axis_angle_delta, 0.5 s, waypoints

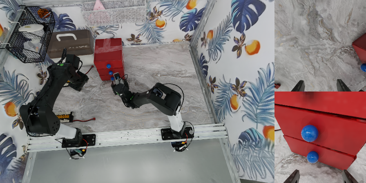R 358 57 95, 89 34 -30, 36 -93 1, 59. L 309 258 153, 22 -2 -98, 80 -57 19, 48. Camera -147 -48 909, 45 -3 -89, -7 -100 -1

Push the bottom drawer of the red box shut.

right position: -0.1 -0.5 1.2; rotation: 0.57 -0.56 -0.60 2.2; gripper: 6.0
left position: 0.0 0.0 0.0; rotation: 0.76 0.61 0.23 0.5; gripper: 4.8
